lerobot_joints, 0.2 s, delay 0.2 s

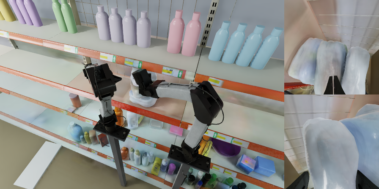R joints 69 87 62 -9 41 114, 256 121 212, 84 34 -42, -39 -16 -91, 69. L joints 49 76 47 -52 69 -11, 263 295 171, 75 -57 -35, 29 -20 94, 4. Camera -435 -141 811, 67 27 -69, 38 -93 0
{"right_j1.pos": 69.0, "right_j2.pos": 87.3, "right_j3.pos": 61.7, "right_j4.pos": -8.6, "right_j5.pos": 41.2, "right_j6.pos": 113.9, "right_grip.pos": 75, "left_j1.pos": 49.5, "left_j2.pos": 75.9, "left_j3.pos": 47.0, "left_j4.pos": -51.9, "left_j5.pos": 69.5, "left_j6.pos": -11.0, "left_grip.pos": 4}

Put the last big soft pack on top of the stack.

{"right_j1.pos": 71.4, "right_j2.pos": 84.0, "right_j3.pos": 59.9, "right_j4.pos": -10.9, "right_j5.pos": 42.7, "right_j6.pos": 115.3, "right_grip.pos": 83, "left_j1.pos": 52.3, "left_j2.pos": 76.3, "left_j3.pos": 47.5, "left_j4.pos": -55.9, "left_j5.pos": 69.6, "left_j6.pos": -7.1, "left_grip.pos": 43}
